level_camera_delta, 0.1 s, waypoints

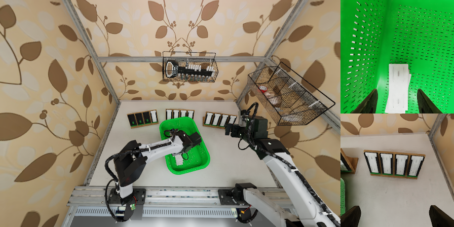R 370 564 362, 7 63 77, 100 -1 -9, 94. L 33 708 295, -16 92 37, 92 0 39, 55. Camera 792, -1 77 63, 100 1 0

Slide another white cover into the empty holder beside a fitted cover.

R500499500500499500501 L499528509501503503501
